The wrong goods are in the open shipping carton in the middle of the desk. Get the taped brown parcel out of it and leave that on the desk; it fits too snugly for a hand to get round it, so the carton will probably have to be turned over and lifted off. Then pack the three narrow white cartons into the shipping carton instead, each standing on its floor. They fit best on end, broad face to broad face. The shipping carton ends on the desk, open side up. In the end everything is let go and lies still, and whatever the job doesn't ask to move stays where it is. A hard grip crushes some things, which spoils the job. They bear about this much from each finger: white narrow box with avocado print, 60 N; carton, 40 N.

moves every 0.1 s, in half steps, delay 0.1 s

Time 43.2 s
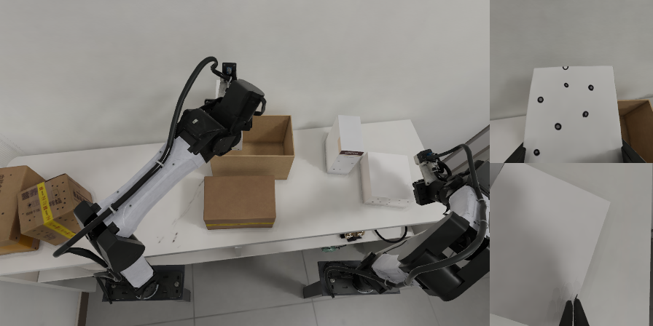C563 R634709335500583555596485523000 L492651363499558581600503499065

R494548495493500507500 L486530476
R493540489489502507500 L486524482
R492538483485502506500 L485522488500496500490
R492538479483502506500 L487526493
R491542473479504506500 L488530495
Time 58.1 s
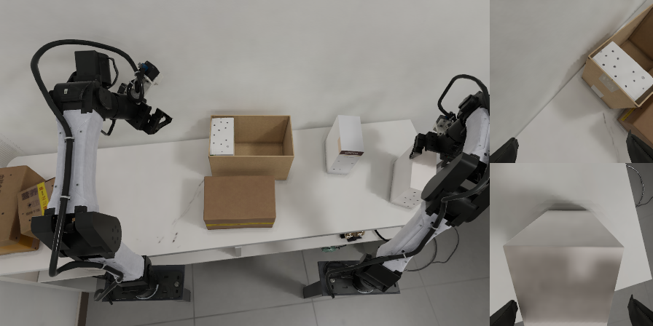C563 R643701351501600500594499467090 L444657365543576549576499436091

R489538491
R491524491
R489510489
R491504491
R491502491
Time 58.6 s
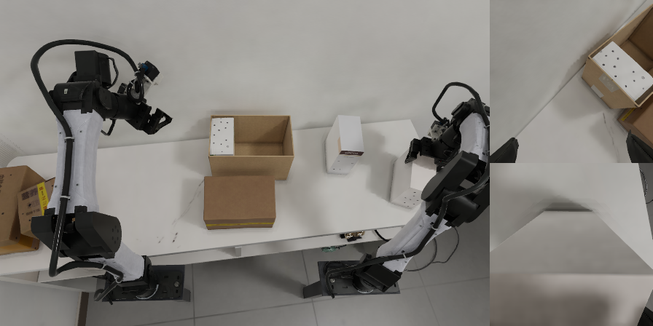C563 R643707350500600499594499467090 L444657365543576549576499436091

R493502493
R493502493
R492504495500502502494
R494504497500502502494
R496502500500500502488
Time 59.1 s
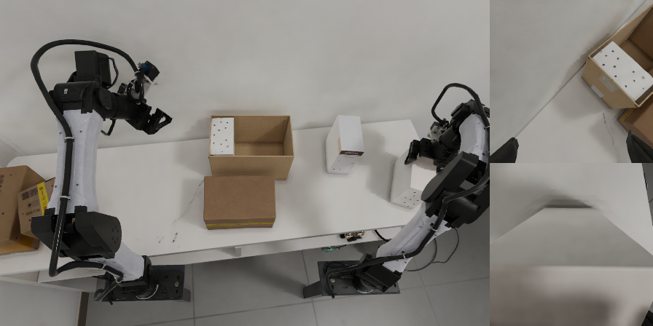C563 R642707349500600499594499467085 L444657365543576549576499436091

R498500500502500500488
R500500500502500500488
R500500500500500500488
R502502498500500500488
R502502498500500500488
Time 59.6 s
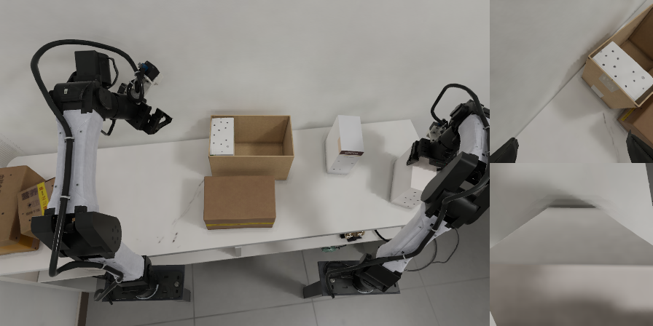C563 R642707349500600499594500467069 L444657365543576549576499436091

R502502498500500500488
R502502498500500500488
R502500498500500500494
R502502500500500500494
R500484500500500500494
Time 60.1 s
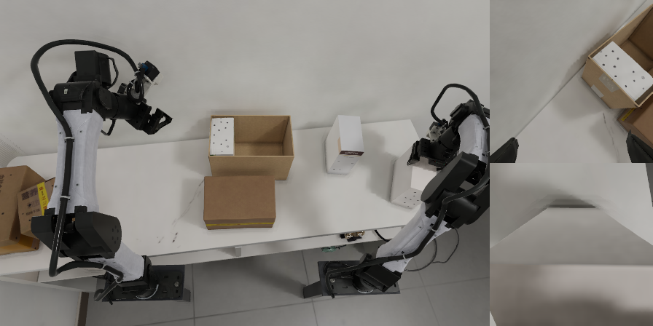C563 R642707349500600499594500467066 L444657365543576549576499436091

R500468500500500500504
R501434506
R506400515508500497500
R517402548529496489500
R515422564541494488500
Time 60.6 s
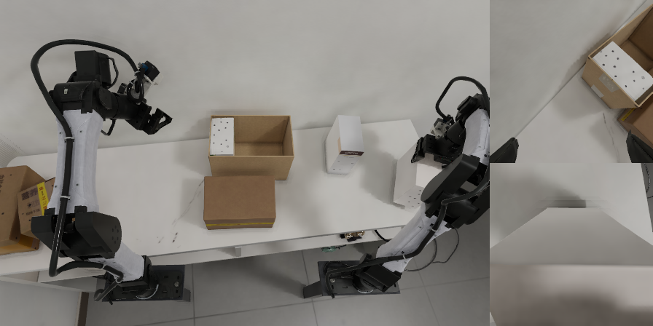C563 R641698349499600499594500467066 L444657365543576549576499436091

R505434563545490489500
R499424566551486489500
R490418557551484489500
R482424550549484493500
R479430546547484495500
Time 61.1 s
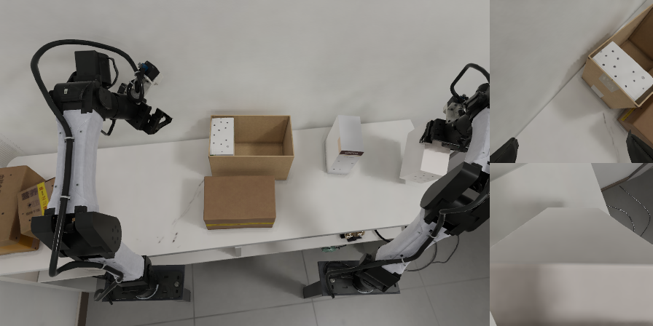C563 R645687361509596528596500471066 L444657365543576549576499436091

R479432544549484497500
R478430538550484499500
R478426532552484502500
R477424524552482504500
R482426518552484504500
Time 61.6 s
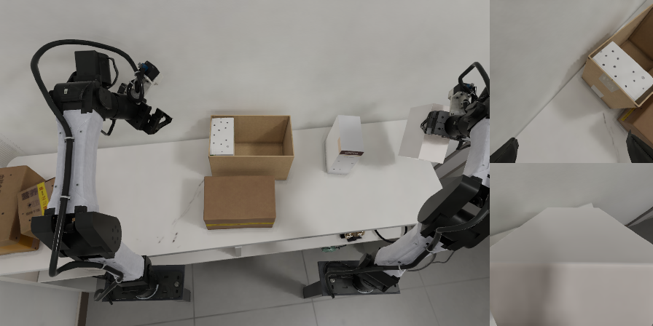C563 R642677370509580559598504480066 L444657365543576549576499436091

R485432510554484506500
R483436506553482508500
R480446500551482512500
R478452498553480514500
R475466493553478516500
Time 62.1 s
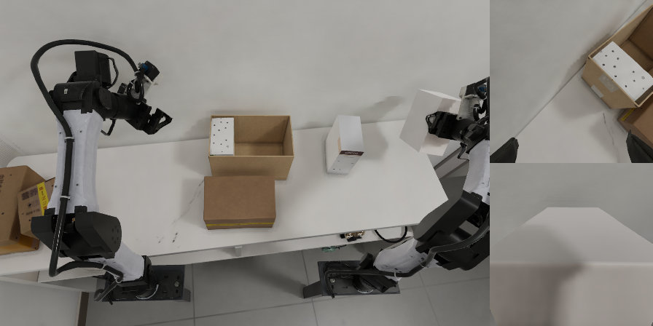C563 R643672371506559580599508487066 L444657365543576549576499436091

R473478489550474518500
R469498489546470517500
R467510490546466517500
R460530494543462515500
R456550499537460512500
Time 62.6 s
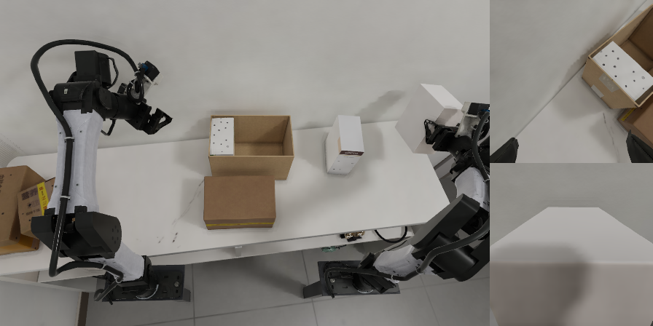C563 R642674370494529596599511502066 L444657365543576549576499436091

R464554502521466514500
R463570506512470515500
R466566512517472506500
R468564515518474502500
R460582516512474503500
